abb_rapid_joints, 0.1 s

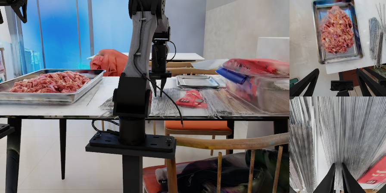R joints -2 126 99 -64 1 -6, 416 -242 21, -3 0 -100, 7 -100 0, 17. L joints 12 77 100 -85 7 11, 278 268 305, 47 -2 -88, -2 -100 1, 92. Camera -524 -353 262, 95 17 -26, 18 -98 0
T_ROB_R: MoveAbsJ [-1.8,126.3,99.2,-63.9,0.9,-6.2], vmax, fine, tool0;
T_ROB_R: g_MoveTo 17.3;
T_ROB_L: MoveAbsJ [11.6,77.1,99.9,-84.6,7.4,11.2], vmax, fine, tool0;
T_ROB_L: g_MoveTo 92.0;

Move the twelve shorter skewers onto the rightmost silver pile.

T_ROB_R: MoveAbsJ [1.1,118.9,96.6,-67.6,-2.8,1.2], vmax, fine, tool0;
T_ROB_R: g_MoveTo 17.8;
